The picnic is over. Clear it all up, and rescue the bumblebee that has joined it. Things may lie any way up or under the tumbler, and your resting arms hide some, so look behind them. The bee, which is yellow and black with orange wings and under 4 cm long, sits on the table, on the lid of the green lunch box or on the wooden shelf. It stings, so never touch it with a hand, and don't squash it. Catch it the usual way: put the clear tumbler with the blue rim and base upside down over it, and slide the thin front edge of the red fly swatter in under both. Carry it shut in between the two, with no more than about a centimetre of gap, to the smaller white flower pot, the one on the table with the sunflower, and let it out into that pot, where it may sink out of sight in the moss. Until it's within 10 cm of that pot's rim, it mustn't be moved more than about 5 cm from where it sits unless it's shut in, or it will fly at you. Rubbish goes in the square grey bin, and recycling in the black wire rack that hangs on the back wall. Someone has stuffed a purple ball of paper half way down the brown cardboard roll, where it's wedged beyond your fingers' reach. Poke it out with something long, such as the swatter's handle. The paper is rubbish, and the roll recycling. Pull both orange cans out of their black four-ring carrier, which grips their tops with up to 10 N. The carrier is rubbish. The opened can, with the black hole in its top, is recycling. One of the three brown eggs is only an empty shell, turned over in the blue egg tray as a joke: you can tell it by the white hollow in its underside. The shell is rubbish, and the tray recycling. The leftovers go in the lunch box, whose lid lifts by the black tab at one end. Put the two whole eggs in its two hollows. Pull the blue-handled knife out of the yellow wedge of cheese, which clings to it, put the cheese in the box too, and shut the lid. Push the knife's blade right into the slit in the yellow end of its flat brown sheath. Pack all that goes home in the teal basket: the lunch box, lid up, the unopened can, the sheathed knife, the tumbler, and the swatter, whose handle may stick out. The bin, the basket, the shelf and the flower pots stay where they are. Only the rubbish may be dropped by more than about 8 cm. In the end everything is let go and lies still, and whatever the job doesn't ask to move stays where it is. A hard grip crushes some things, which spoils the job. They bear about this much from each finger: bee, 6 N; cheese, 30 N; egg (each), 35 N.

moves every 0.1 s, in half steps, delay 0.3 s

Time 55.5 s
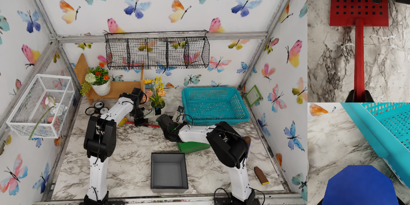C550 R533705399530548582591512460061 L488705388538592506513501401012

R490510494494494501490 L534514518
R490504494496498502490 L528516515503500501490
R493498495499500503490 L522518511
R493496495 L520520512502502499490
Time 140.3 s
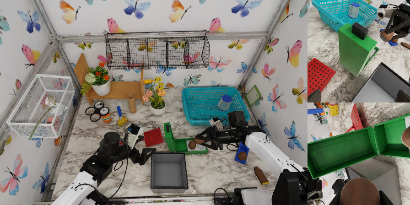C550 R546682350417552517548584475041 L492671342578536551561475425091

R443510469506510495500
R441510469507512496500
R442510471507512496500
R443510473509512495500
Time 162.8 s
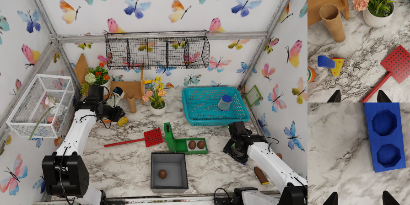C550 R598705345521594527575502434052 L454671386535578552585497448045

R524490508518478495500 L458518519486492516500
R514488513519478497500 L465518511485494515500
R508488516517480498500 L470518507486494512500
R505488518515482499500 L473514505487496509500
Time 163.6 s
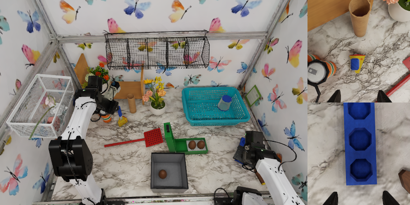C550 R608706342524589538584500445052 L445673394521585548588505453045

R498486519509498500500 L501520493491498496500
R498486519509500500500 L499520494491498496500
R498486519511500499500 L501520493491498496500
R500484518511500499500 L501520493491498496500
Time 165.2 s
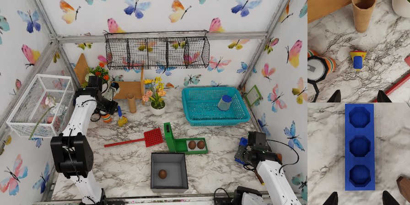C550 R610705343525587542585501447052 L444676394520587544589502455045

hold
hold
hold
R500502500498500501540
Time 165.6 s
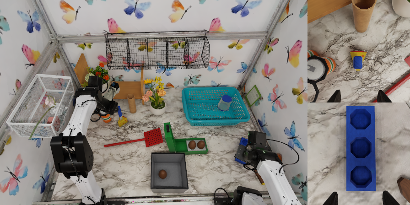C550 R609704344525587543585502447052 L444676394520587544589502455045

R500502500498500501540
R499502498498500501521
hold
hold
hold
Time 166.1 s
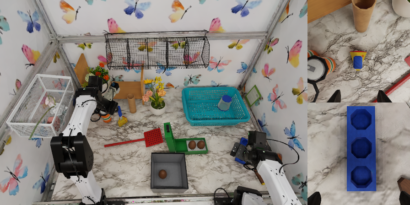C550 R609704344524587543585502447091 L444676394520587544589502455045

R506526508498496501500 L508524516
R511548517499494503500 L515546528501502502500
R514562522499492503500 L519560537500502504500
R513566520498492501500 L519560542
R512550523502492499500 L518546540505500504500
R511532526507494496500 L511530535506500503500
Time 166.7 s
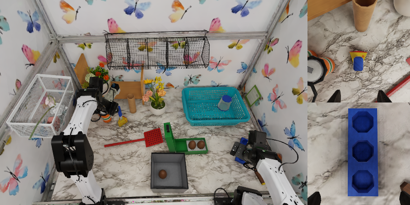C550 R611709346522588541585503448091 L444681395521588542589501454045

R510528520505496497500 L509522531508500503500
R509530513 L508522528506500503500
R508530507 L509522522505500504500
R508528503 L509522522
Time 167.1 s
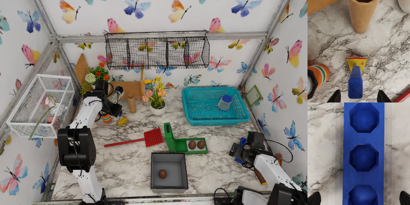C550 R612715349521588542586503449091 L446687399521588542589501454045

R505526502 L508520520
R504524500 L506516517
R505516497501500497500 L500506513503498501500
R508510494500502496500 L499498512504498498500
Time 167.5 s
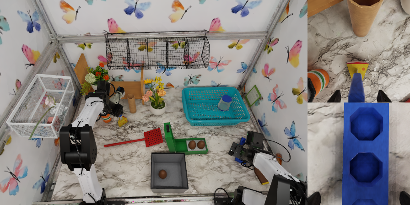C550 R613717351521588543586504449091 L447690401521588543589502454045

R507508492 L498498510
R506510490 L503498510
R505510488 L503498510
R505510488 L503498510
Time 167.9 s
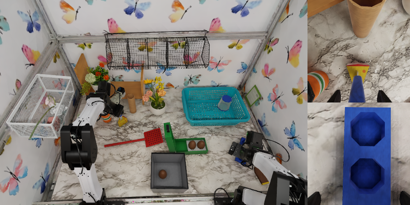C550 R613718352522587544586504449091 L447691401520588543589502454045

R505510488 L503498510
R505510488 L502498508
R505510488 L501500506
R505506493 L502500504
R503502496
hold
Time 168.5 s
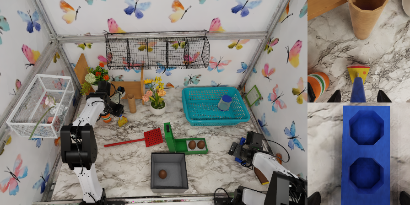C550 R614719352522588543586504449091 L448691402521587544589502454045

hold
hold
hold
R498500501500500500460 L501498502501502502460
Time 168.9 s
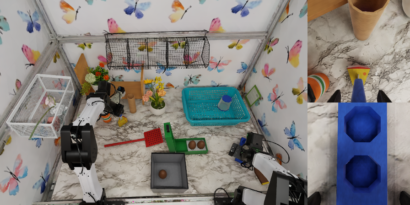C550 R614719351523587543586503449091 L448691403521587544589502454045

R500500500500500500460 L501498502501502502460
R500500500500500500460 L501498502501500502477
R500500500500500500460 L498498501501500502487
R498500501500500500460 L498498501501500502487
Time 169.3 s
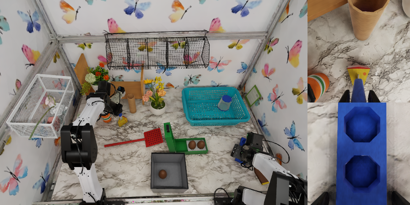C550 R614719351523587543586502449052 L448691403521587544589502454013

R500500500500500500460 L498498501501500502487
R500500500500500500460
R499454503 L502456499501500497490
R496410505502498499490 L506412499
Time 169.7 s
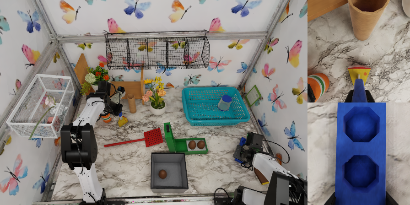C550 R614719351523587543586502449050 L448691403521587544589502454013

R483374502512496496490 L536376491506500486490
R469364496518492495490 L564366476510500475490
R451398492514490497490 L578402460503500467490
R448424500511492499490 L584414454503498462490
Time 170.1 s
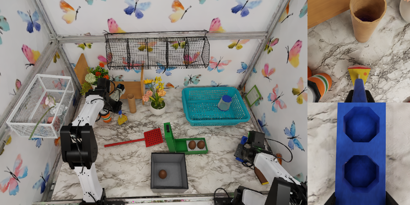C550 R614708353525584547586503449050 L448681405521585547589503454013

R452436516511492499490 L578416464509496461490
R451422545520492499490 L585404465514494457490
R447400572529492496490 L596398464517492451490
R449398580532494497490 L594400465517494451490
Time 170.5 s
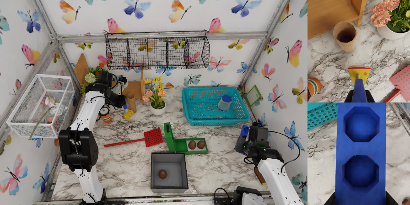C550 R607694354523579557590505457050 L457672402531582547589492455013

R457406578530496498490 L587406468518494452490
R467414571529500499490 L575412475517494455490
R479434551524502499490 L552432482514494466490
R474432554523498497490 L551434481517496467490
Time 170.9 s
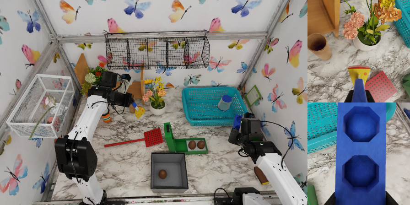C550 R597681363519571568594507466050 L472662396546572552587475458013

R471428558523496497490 L553434477518496466490
R462416571527492495490 L562428468519496463490
R471428558523494497490 L549428477519498468490
R471430558523494497490 L545426479522494468490
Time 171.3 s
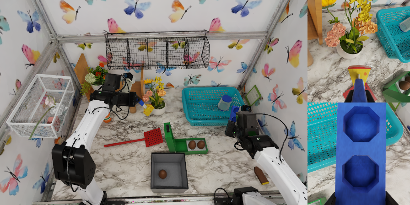C550 R593675370519565573595507469050 L479658393552564556585464461013

R468428559522494495490 L544432480521490467490
R458418571527492495490 L547438473523488466490
R469430557523494497490 L536438482522490473490
R470428556523494497490 L531434482523490470490
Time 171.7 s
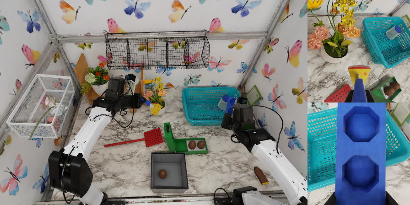C550 R589668377518560578596507473050 L486655390558556559581456462013

R469424561525492496490 L535434480526488467490
R458414571528490497490 L542440467525488462490
R466430556523492497490 L534438474524492467490
R466430556523492497490 L529434478525490465490
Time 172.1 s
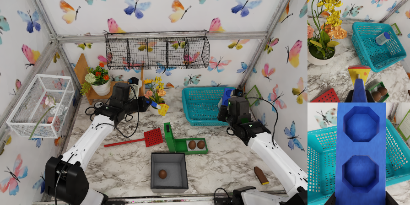C550 R584661384516553583597507477050 L492653386562548562577448463013

R463426560523492497490 L530432475525490462490
R456416572526490498490 L536442461526488459490
R463430555522492500490 L529440469524492467490
R462430553524490499490 L523436470526490464490
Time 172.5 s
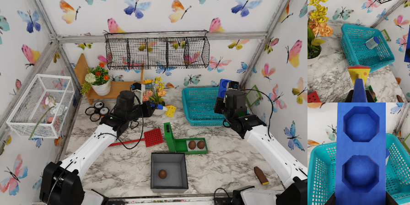C550 R580654392513546588598507482050 L499653381565539565572441464013

R457430556524488499490 L521436471527488461490
R445420569526484498490 L525446458527486457490
R452430556522486500490 L523444466524490463490
R451428554522486500490 L519444468525488460490
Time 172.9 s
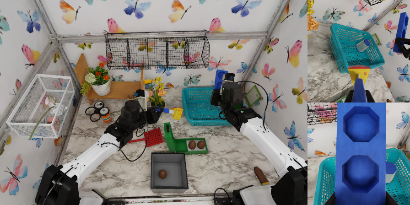C550 R575647400511539591599506486050 L505654375568529568565434463013

R451426557522484500490 L518448466525484458490
R443418568527484500490 L523462457524484454490
R452436552522486500490 L515456468521488462490
R451436550522486500490 L509450470523486457490
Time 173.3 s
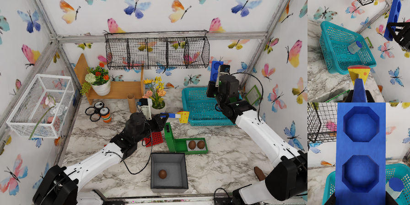C550 R570639408507532594599505491050 L512657369569519570559429462013

R451430553521484498490 L510456468524484454490
R445416564526484498490 L518474452521484453490
R453434549522486500490 L510470463517488462490
R454444542520486499490 L499458471517486460490
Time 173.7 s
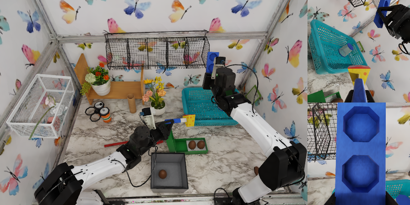C550 R565633416504525597600504495050 L517659362568507573551424460013

R458448540517486498490 L493448474521484458490
R455442544518486500490 L496460471520486460490
R457448538518488500490 L499470467517488467490
R461456529516488501490 L492464475516488469490
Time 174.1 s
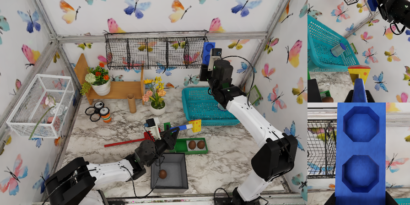C550 R561625424500516599600502500050 L523662355566494575543420457013

R464462526513488500490 L485458481514488470490
R468466521512490501490 L484462486514490475490
R477476516510492502490 L480466492510492481490
R485488510505496502490 L482468496508496485490
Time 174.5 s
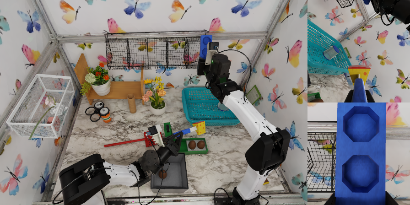C550 R558620429498512599600501502050 L526663350564487576537419455013

R489496510 L483470498506498486490
R492500511503498501490 L485472497505498488490
R495502512 L485472497505500488490
R494502510 L487474496505500488490
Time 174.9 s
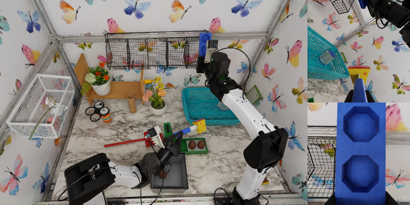C550 R557618430497510599600501503050 L526662350561482577534418454013

R492502511 L487474496505500488490
R492502511 L488474495505500488490
R492502511 L488476495503500489490
R492502511 L488478495504500491490
R494504510 L489484497503500492490
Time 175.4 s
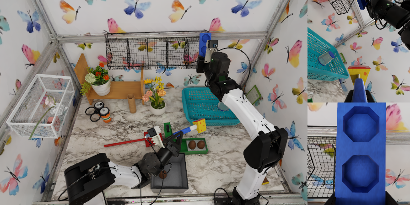C550 R557618430497510599600501503050 L526661350561481577533418454013

R495502507 L492486497502500495490
R496500505 L495486498
R498496501 L496490500
R497496499
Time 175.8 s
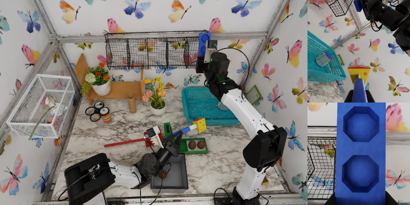C550 R557619431497509599600501503050 L525660349560478577531417453013

R499496498
L501504502
L501504502
L501504502
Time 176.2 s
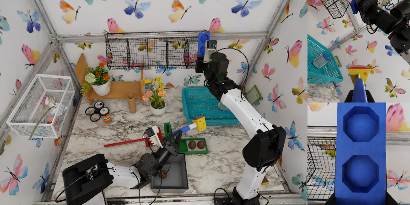C550 R556619432496509600600501504050 L524658349560477577529417452013

L501504502
L503504501
L503504501
L503504501
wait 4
R501504529
R503512557503500501490
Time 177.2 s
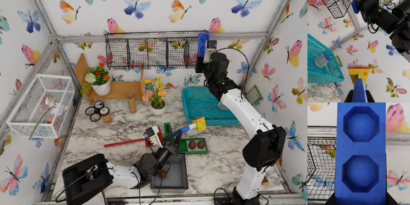C550 R556619432496509600600501504050 L524658349560477577530417453013

R498526575
R500548579
R496552567
R494536553
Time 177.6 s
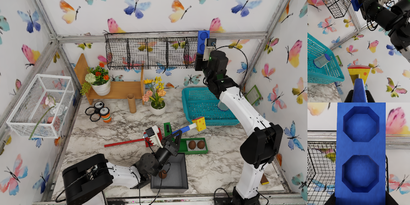C550 R556619436496507600600502504050 L524658349560477577530417453013

R495518539
R499506532507498501490
R500504527507498501490
R500508527
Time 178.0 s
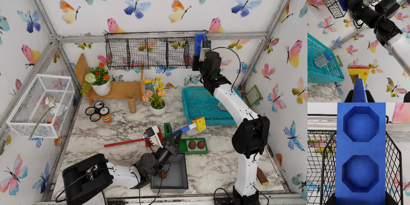C550 R556629447496511599600501504050 L524658349560477577530417453013

R499512523
R498512521
R498508517
R497508513501500502490
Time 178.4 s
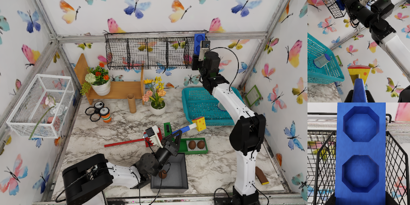C550 R556630451495509600600501505050 L524658349560477577530417453013

R497510508
R497514504498502501490
R497512504
R498514505
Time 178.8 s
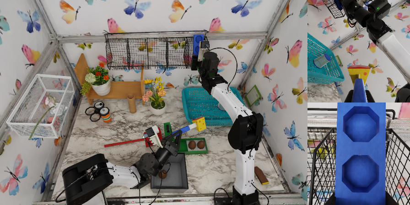C550 R555632452495509600600501505050 L524658349560477577530417453013

R501514506
R501514506
R501514506
R501514506
R501512506
R502508504
R503504501
hold
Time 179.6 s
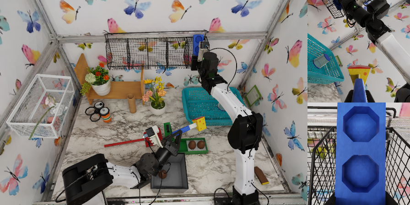C550 R555632452495509599600501505050 L524658349560477577529417452013

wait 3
R500504500501500502514
R500502500500500500508
R500502500500500500507
hold
